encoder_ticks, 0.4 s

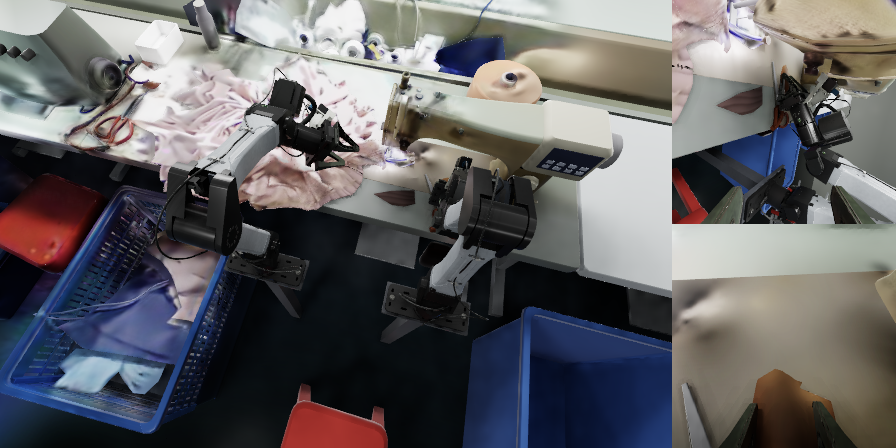R joints -1 99 19 44 2 1, 361 -222 13, 81 -5 -58, -6 -100 0, 39. L joints -2 72 51 -42 54 -34, 264 65 191, 24 -82 -51, 16 -49 86, 60. Camera -206 -34 833, 40 11 -91, 26 -97 0
2039,3172,2268,2549,2075,2063,39,2028,2871,2633,1574,2667,1664,60

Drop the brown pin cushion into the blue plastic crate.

2033,3147,2270,2551,2069,2061,0,2028,2871,2633,1574,2667,1664,60
